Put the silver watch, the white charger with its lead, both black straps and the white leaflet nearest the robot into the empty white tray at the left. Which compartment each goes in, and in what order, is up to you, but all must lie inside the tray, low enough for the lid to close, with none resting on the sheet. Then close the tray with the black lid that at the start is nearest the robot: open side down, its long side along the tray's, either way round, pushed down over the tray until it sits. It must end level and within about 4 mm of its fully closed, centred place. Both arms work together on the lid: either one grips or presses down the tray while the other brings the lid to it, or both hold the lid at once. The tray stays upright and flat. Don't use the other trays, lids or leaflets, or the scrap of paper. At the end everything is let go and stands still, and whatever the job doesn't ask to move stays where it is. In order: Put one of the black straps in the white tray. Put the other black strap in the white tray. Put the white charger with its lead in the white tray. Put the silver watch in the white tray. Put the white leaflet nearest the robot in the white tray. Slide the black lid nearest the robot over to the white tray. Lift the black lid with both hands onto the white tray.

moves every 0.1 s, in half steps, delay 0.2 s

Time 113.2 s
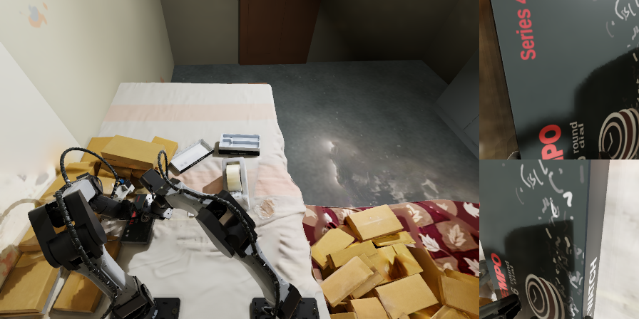C551 R419706349446584503584554495028 L404707351536592517593466488048

R531518495502502492500 L533490492501502494500
R529518494501502491500 L533490492500502493500
R529518494501502491500 L533490492500502493500
R531518495499502490500 L533490492500502493500
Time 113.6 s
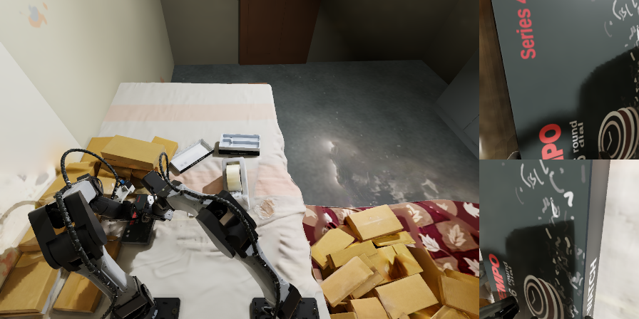C551 R420706349445583504583555496028 L404707350535592518593467488048

R531518495499502490500 L533490492500502493500
R529518494499502490500 L533490492500502493500
R529518494499502490500 L533490492500502493500
R531518495499502490500 L533490492500502493500
R529518494499502490500 L533490492500502493500
R529518494499502490500 L533490492500502493500
R531518495499502490500 L533490492500502493500
R531518495499502490500 L533490492498502492500
R534508494499502490500 L533490492498502492500
R536498494499502490500 L533490492498502492500
R545498494503500490505 L526490495500498500505
R554498495508498491505 L518490497499494509505
R560500496512498491508 L507488500500490519508
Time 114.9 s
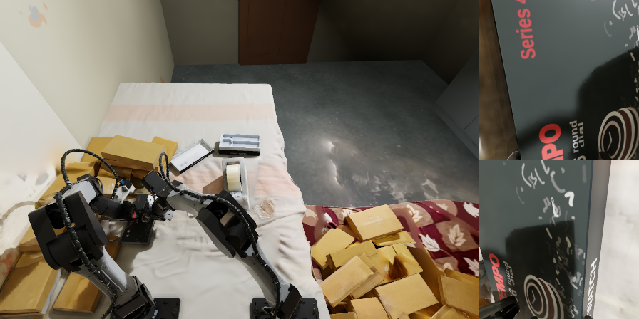C551 R420706349445583504583555496029 L404707350535592518594467488049

R562502502517498491506 L488490505503488527505
R554504507512500491500 L475492511506486536506
R549508511509504489500 L463496515508484545500
R548512510504506486500 L458502519509484547505
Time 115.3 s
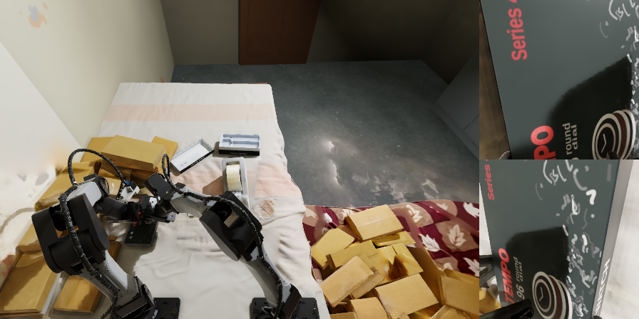C551 R422705347443582506582557502039 L409707349534593516594468489058

R548514510504508486500 L455504520510486550500
R545510510504508486500 L457502521509488543500
R546510509501508487500 L459498522510490534500
R542508508500506488500 L459496522510490529500
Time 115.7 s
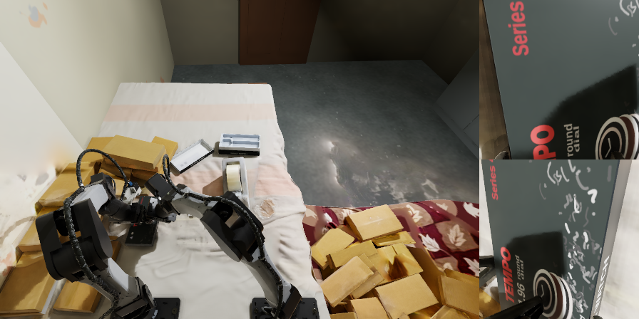C551 R423705348443582508582557505039 L409708348520597516598481493063

R536508505500506488500 L457496521510492527500
R532516501497506489500 L456496523510492527500
R529522499494504487500 L454496522511492525500
R526528495494504487500 L454496522511492525500
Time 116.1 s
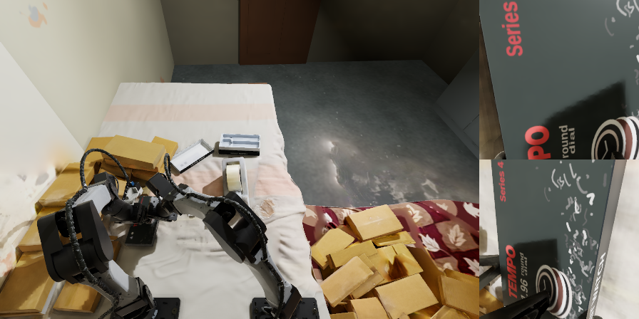C551 R424703348443581510582557506039 L410708348519597516598482493063

R524526495494504487500 L454496522511494525500
R519524495494502490500 L457496521510494522500
R513520494493502491500 L458498519508496521500
R509516493496500495500 L463498520508496518500
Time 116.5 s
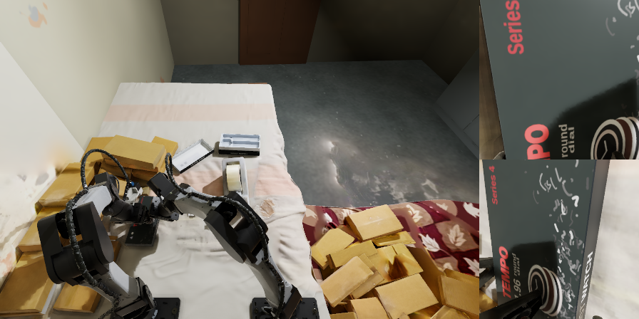C551 R426704348445583511584555504039 L410708348517597517599484494064

R505514496 L465498519507498516500
R501510498 L468500518507498516500
R498508499 L471500518506498513500
R498506499 L472500516506498513500
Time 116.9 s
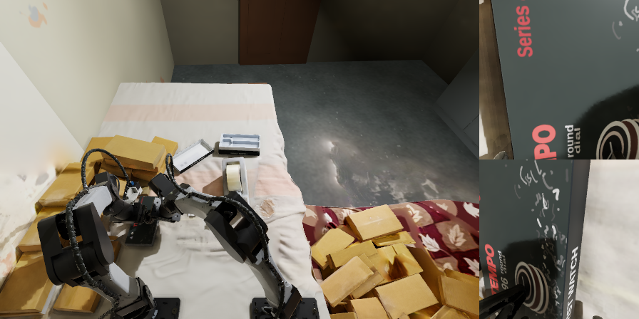C551 R428705348447584510585553503039 L409708349515597518599486495064

R498506499 L476500513505498512500
R498506499 L476500513506498510500
R498506499 L477500512504498509500
R498506499 L479500511504498509500
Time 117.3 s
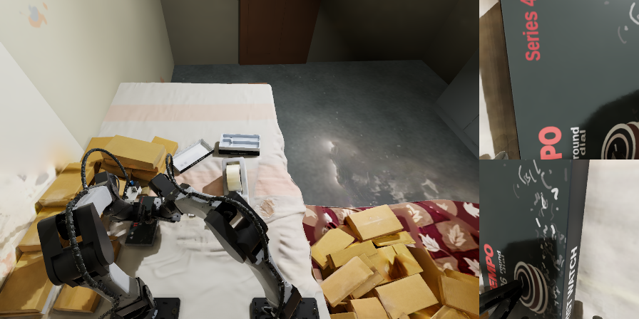C551 R428705348447584510585553503039 L408707349513597519599488495064

R498506499 L479502511504498509500
R498506499 L480502509502498508500
R497502501 L480500509502498508500
L480502509502498508500
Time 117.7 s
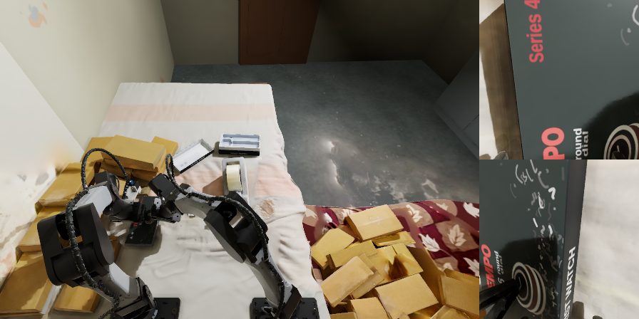C551 R428705348447584509585553503039 L408707349512597519599488495064

L480500509502498508500
L480502509502498508500
L482502510503498507500
L482500510503498507500
L480502509502498508500
L480502509502498508500
L482502510503498507500
R516482500 L487468506503498507500
R535468500 L491434504503498507500
R552452498 L496392500503498507500
